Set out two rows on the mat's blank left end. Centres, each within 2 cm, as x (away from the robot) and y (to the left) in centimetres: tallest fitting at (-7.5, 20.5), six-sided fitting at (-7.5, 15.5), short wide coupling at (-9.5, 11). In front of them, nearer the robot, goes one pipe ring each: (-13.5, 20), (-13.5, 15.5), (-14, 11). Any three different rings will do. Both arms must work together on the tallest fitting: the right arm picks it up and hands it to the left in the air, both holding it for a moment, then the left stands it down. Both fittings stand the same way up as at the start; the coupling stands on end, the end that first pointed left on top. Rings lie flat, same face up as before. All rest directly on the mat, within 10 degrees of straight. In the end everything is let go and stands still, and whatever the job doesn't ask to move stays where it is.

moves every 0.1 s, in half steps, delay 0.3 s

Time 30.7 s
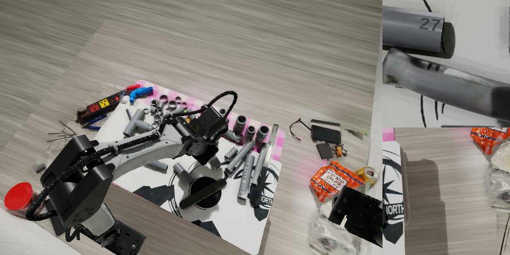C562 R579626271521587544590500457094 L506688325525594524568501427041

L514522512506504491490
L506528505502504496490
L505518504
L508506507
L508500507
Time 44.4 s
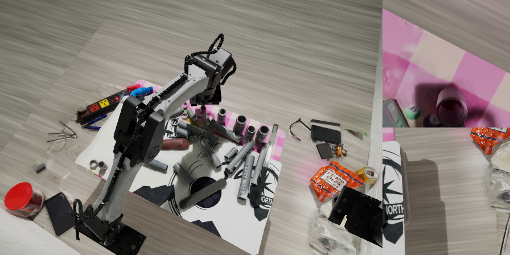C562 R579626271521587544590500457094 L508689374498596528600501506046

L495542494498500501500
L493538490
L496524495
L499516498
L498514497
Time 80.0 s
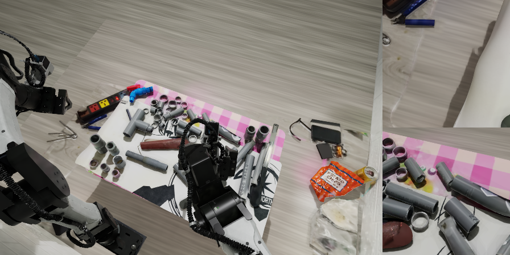C562 R508653316507559581600500492093 L396655350504590543599501489093

R522482489504510502500
R514488492503506500500
R508498497
R504504499
R503504500
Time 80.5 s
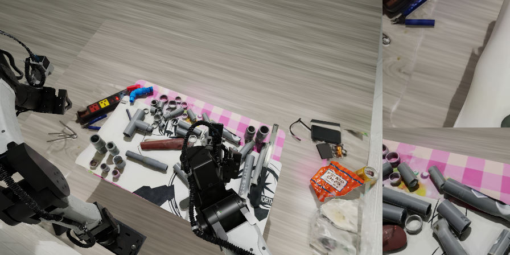C562 R510651314510557582599501488093 L396655350504590543599501489093

hold
hold
hold
hold
hold
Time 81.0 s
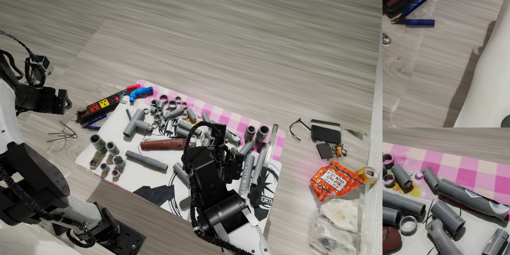C562 R511651314511557581599500486093 L396655350504590543599501489093

hold
hold
hold
hold
hold
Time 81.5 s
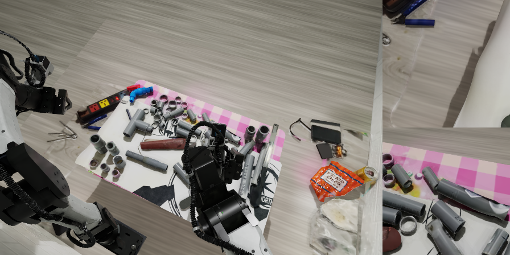C562 R511651314511557581599500486093 L396655350504590543599501489094

hold
hold
hold
hold
hold
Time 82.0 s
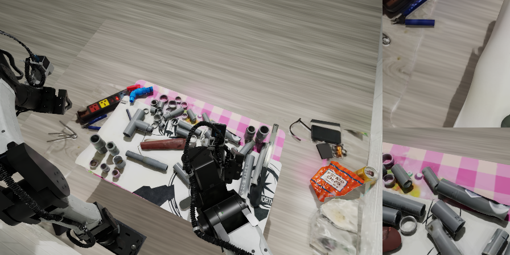C562 R511651314511557581599500486093 L396655350504590543599501489094

done
